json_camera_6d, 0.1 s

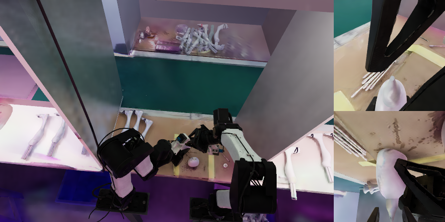R 95 132 895, -67 22 71, -33 77 -55, 29. L 84 167 939, 73 -20 65, 59 67 -45, 31. Camera 902, 3 -57 -82
{"right": {"position": [0.095, 0.132, 0.895], "rotation": [0.670, 0.598, 0.439, -0.330, 0.770, -0.546], "gripper": 0.029}, "left": {"position": [0.084, 0.167, 0.939], "rotation": [0.345, -0.716, -0.606, 0.592, 0.668, -0.451], "gripper": 0.031}}

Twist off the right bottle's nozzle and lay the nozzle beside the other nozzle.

{"right": {"position": [0.095, 0.135, 0.901], "rotation": [0.689, 0.593, 0.417, -0.323, 0.766, -0.556], "gripper": 0.030}, "left": {"position": [0.084, 0.167, 0.939], "rotation": [0.345, -0.716, -0.607, 0.592, 0.668, -0.451], "gripper": 0.020}}
